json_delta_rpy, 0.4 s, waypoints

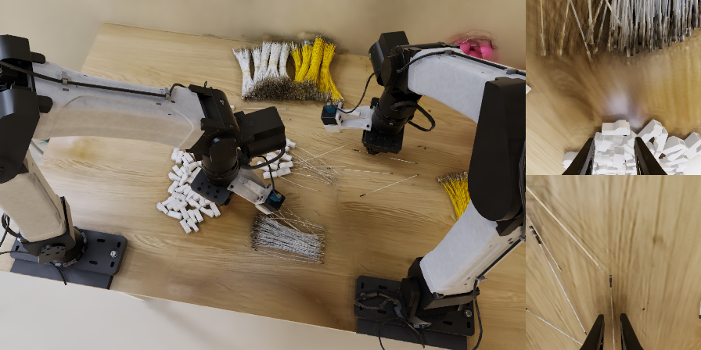R 292 -224 30, 0 -1 -100, 100 -10 0, 17. L 150 50 30, 0 3 -100, -94 34 1, 38. Camera -102 -63 704, 40 6 -91, 16 -99 0

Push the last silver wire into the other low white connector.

{"right": {"position": {"x": 0.1, "y": 0.1, "z": -0.1}}, "left": {"position": {"x": -1.4, "y": -3.5, "z": 2.9}, "rotation": {"roll": -1.4, "pitch": 0.3, "yaw": -0.2}, "grip": 0.41}}
